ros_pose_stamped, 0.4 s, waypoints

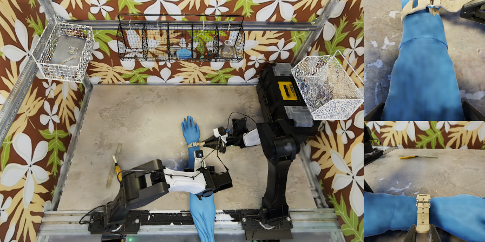R 327 -77 53, -9 99 -11, 100 9 -2, 13. L 210 -36 31, 68 8 -73, 9 -100 -2, 83. Camera -118 50 943, 54 -2 -84, -1 -100 1
right_pose: {position: {x: 0.3272, y: -0.0769, z: 0.0525}, orientation: {x: -0.507, y: -0.548, z: -0.444, w: 0.496}}
right_gripper: {position: 0.0130}
left_pose: {position: {x: 0.2097, y: -0.0356, z: 0.0312}, orientation: {x: -0.929, y: -0.041, z: -0.366, w: 0.025}}
left_gripper: {position: 0.0834}

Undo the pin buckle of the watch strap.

right_pose: {position: {x: 0.3260, y: -0.0666, z: 0.0562}, orientation: {x: -0.504, y: -0.553, z: -0.443, w: 0.494}}
right_gripper: {position: 0.0088}
left_pose: {position: {x: 0.2097, y: -0.0357, z: 0.0312}, orientation: {x: -0.930, y: -0.040, z: -0.365, w: 0.024}}
left_gripper: {position: 0.0429}
